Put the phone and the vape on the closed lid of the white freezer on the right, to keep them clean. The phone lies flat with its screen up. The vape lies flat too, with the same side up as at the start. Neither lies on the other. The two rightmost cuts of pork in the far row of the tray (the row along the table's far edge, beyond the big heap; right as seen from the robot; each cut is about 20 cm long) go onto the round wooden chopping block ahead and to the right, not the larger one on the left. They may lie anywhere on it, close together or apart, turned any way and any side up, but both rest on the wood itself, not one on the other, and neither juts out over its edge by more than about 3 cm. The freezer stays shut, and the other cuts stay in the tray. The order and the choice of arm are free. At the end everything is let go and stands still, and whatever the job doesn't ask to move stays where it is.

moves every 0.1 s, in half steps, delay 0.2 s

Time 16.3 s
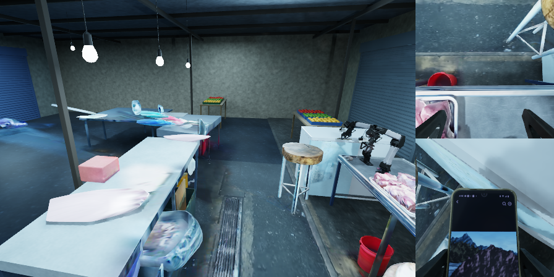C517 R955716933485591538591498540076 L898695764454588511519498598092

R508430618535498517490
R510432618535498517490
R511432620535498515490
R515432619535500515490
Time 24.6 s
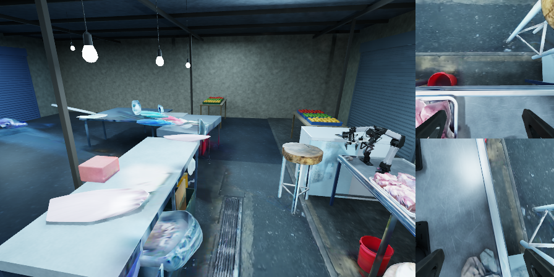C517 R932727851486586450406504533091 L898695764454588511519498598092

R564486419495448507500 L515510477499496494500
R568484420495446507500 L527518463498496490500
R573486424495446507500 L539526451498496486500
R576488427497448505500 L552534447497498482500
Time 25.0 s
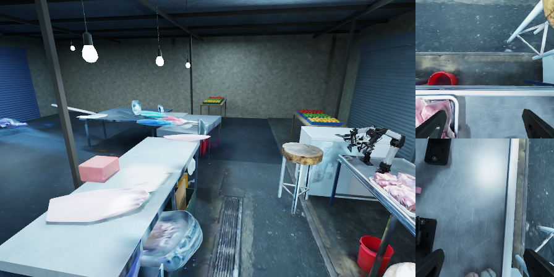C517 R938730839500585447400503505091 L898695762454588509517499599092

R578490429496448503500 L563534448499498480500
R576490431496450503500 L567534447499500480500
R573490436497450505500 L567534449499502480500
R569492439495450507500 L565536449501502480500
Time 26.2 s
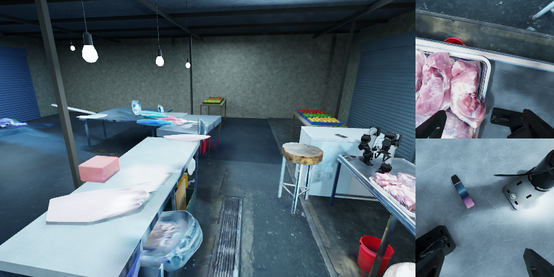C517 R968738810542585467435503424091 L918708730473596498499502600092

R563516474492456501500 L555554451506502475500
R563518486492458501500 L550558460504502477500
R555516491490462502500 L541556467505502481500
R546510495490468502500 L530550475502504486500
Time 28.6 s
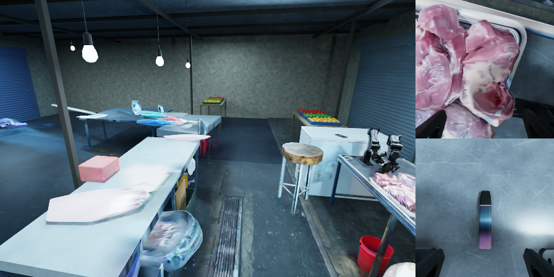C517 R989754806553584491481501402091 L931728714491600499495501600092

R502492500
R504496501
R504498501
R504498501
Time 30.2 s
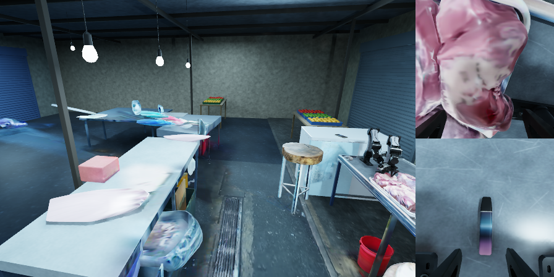C517 R992754806554584492482502402051 L935740718496600506494493600092

R506540477494506503500 L476522475485496510500
R505538479494506503500 L478520479489496510500
R505536483496504503500 L479520481489496508500
R508538489 L484522486493496507500
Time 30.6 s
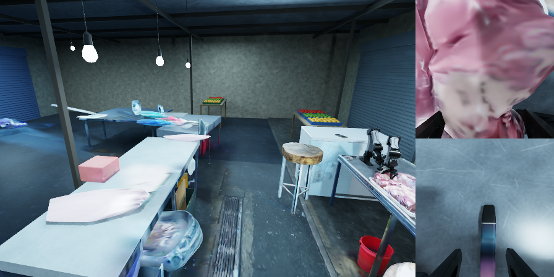C517 R996759805553584492482502402051 L934746717495600504493496600092

R508536489 L484522488493496505500
R507534491 L484520488493496505500
R507534491 L482522489495496505500
R507534491 L484522488495498505500
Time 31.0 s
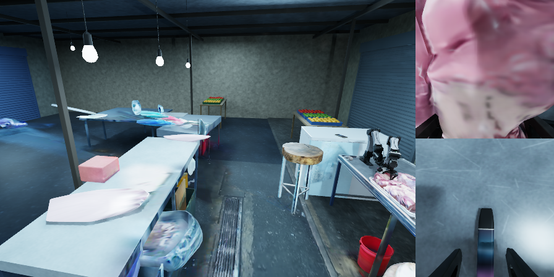C517 R998762804553584492482502402051 L934749716494600502493497600092

R503530491 L484518488495498505500
R501524492 L484514490495498505500
R499518492 L484508490495498505500
R499518494 L484506490497498505500
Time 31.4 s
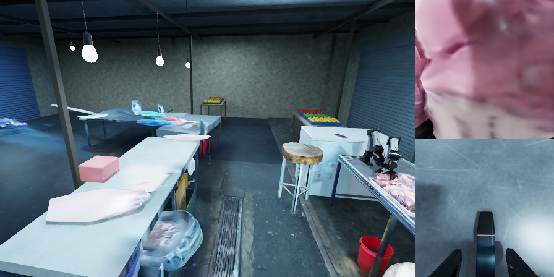C517 R999765804553585492481502402051 L934752716493600502492498600092

R499518496 L487506492
R499518496 L487506492
R500514498 L487504494
R499508496 L491502497
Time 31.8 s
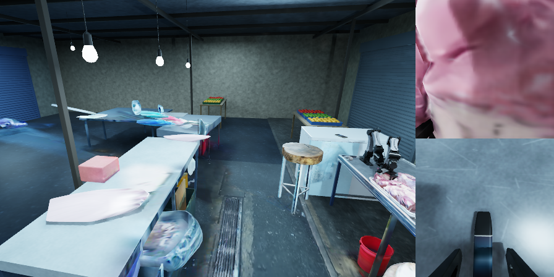C517 R999765803553585491481502402051 L933752715493600501492499600092

R499504496 L496502501
hold
hold
hold
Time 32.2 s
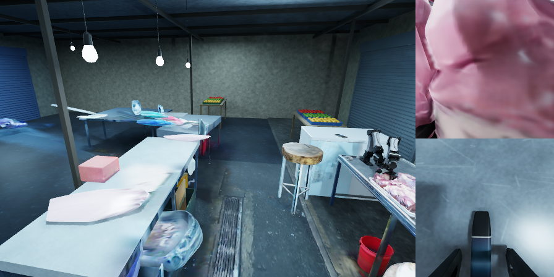C517 R999767803552585490480500402051 L932753715492600499492500600092

hold
R500500502500500500460 L498498500500500500460
R500500502500500500460 L498498500500500500460
R500500502500500500468 L498498500500500500460
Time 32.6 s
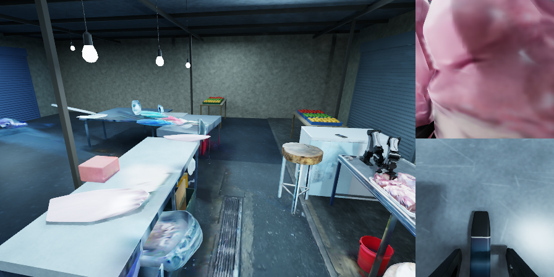C517 R999767803552585490481500402042 L932753715492600500491500600083

R498500502500500500479 L498498500500500500460
R498500502500500500480 L498498500500500500460
R498500502500500500479 L498498500500500500460
L498498500500500500460
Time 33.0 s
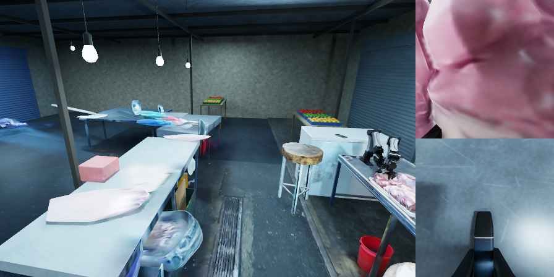C517 R999767803553584490480500402021 L932753715492600500491500600066

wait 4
R500478502 L498484500
R500456502 L498468500
R494420501500504500490 L498442500501500504490
R485388496500508500490 L498416500
R461380494500522500490 L498386500499502508490
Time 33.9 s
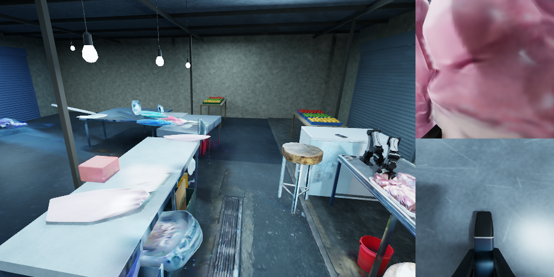C517 R999766804553584490480501402021 L932753715492600499491500600066

R442388505506534497490 L495366497496500511490
R432416517510542496490 L493358497494500513490
R432436519509542494490 L492358501492502515490
R458458517506528497490 L496386503492502515490
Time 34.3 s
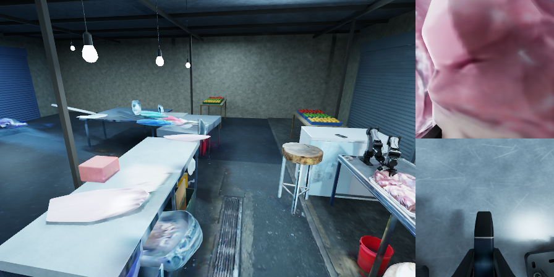C517 R991749800550585480467497406021 L932743715494600503491497600066

R454460515504530497490 L487398518492502515490
R446456515500534500490 L478404530494502515490
R428450519498546500490 L466410540492502515490
R425448526496548503490 L454416542489500518490
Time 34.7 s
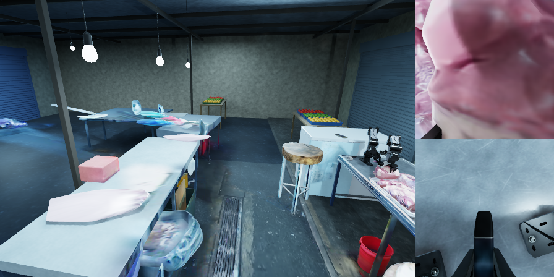C517 R983745803547584474449502414021 L930732716492600503492496600066

R433452537498548500490 L450432542489496520490
R440452542500546500490 L452438542489494520490
R443454547500546500490 L454440540487492522490
R443456551498544502490 L453440538488492524490
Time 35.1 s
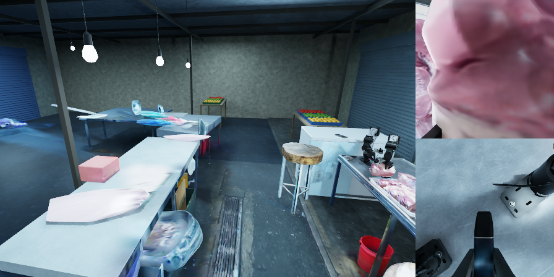C517 R970740807537584461426501433021 L924728723494600505495495600066

R447458559498544502490 L453440538486492525490
R449458563498544502490 L455440537486492527490
R451458564498542502490 L456442539486494527490
R451460564500542502490 L457442537484492529490
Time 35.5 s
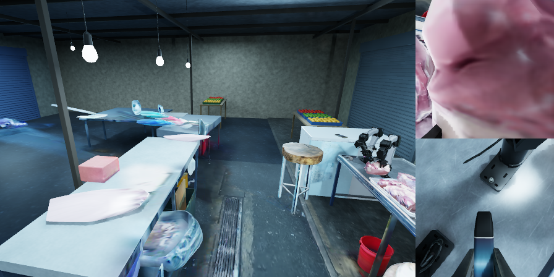C517 R959737816524584452410502457021 L918728732495600506496494600066

R453460564500542502490 L461444538484492529490
R453462564500542502490 L466446540484492529490
R453466564500542500490 L470448539486492527490
R451468564500542498490 L474452541486492527490
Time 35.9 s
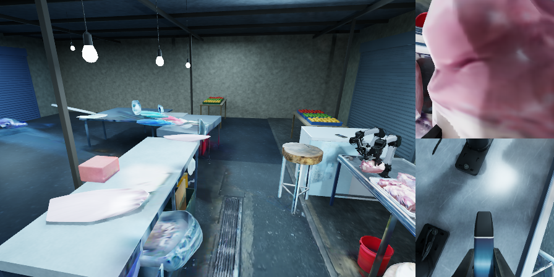C517 R949733827509584447401500484021 L913728742495600506497494600066

R454468566500544498490 L478456540488492526490
R454466568500546498490 L480458542488492526490
R458464569500548498490 L482458541490490526490
R463464571499550496490 L482458541490490526490
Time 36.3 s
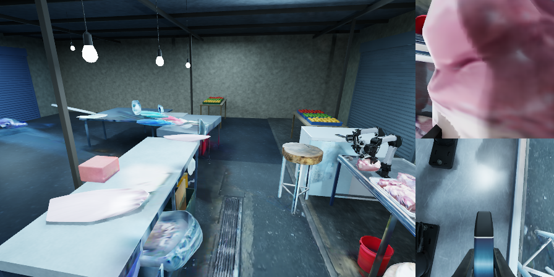C517 R941730838494584446400499509021 L910728752496600504498495600066

R469464574499552496490 L484458541490490528490
R476464577497552496490 L486460541490492528490
R482464580497554496490 L488460540492492528490
R486464581495554497490 L488458540494490527490
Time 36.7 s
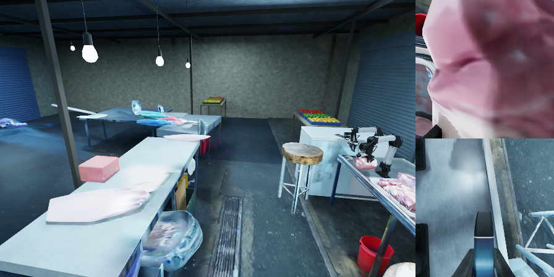C517 R934727850480584450406498535021 L910729762497600503498497600066

R492464580495554497490 L490458540494490527490
R497464582496552499490 L492460540496490527490
R503462581496550499490 L494462539496492527490
R507462582496550499490 L494464539498492527490
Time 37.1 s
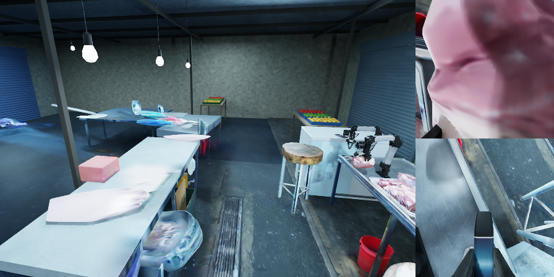C517 R932724864467585458420499560021 L912730773498600501499499600066

R513462581494550499490 L496464539498490527490
R515464581494548501490 L496464541498490527490
R516464578494548501490 L498464541500490524490
R516464578494546501490 L498466541500492524490
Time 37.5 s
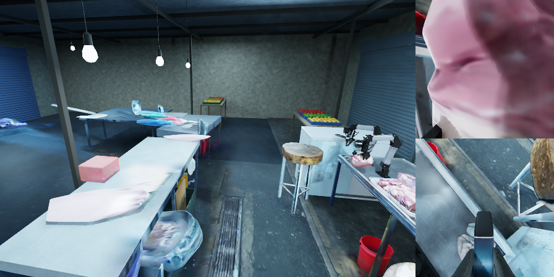C517 R934720878457584468439499579021 L915731782499600500500500600066

R515464581496548501490 L500466538499492522490
R515464583496548503490 L500468540499492522490
R515464585496548503490 L502470540501490520490
R516464589498550502490 L502472540501490520490
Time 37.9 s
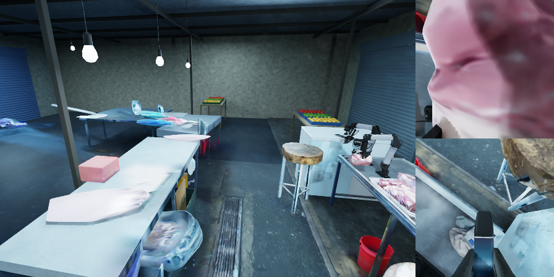C517 R937717891450584479460500592021 L919731791498600499500501600066

R513464593501550504490 L504472540503490520490
R511466595501550504490 L506472540503492520490
R508466604505550503490 L510470537503492522490
R507466610507552503490 L513472534505492519490
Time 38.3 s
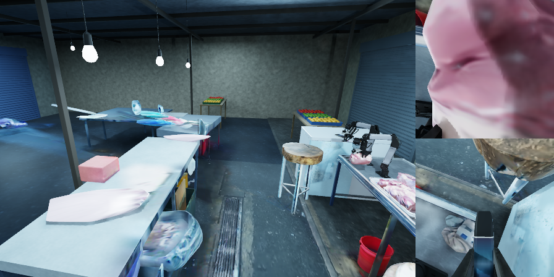C517 R940714903447584489483503599021 L925731799499600498500502600066

R506468614509552503490 L517472530505492519490
R508470616508552501490 L520474525505492519490
R507472620510552500490 L527474518505492517490
R505474623510552498490 L532474511505492517490
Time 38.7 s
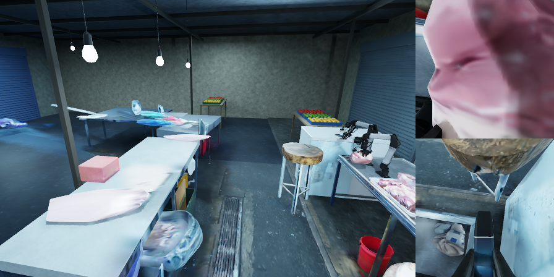C517 R941711916444583499506505600021 L932732806499600498501502600066

R503476625512552498490 L535472503507492517490
R504476627512554498490 L536470496507492517490
R502476629512554498490 L537468492509492519490
R500476630514552500490 L537466490511492519490
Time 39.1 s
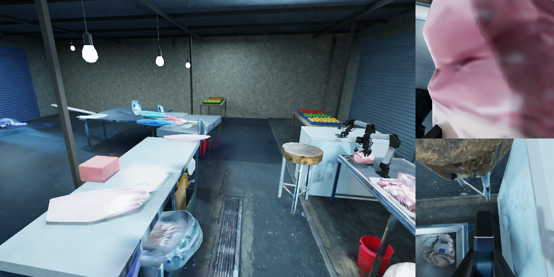C517 R941710929446584510528506596021 L941734810500600495502505600066

R496476630514550500490 L533478489513492518490
R492478629514550498490 L524490488511492517490
R490478629516550498490 L511508490511492517490
R488478627516550498490 L497518496513492516490
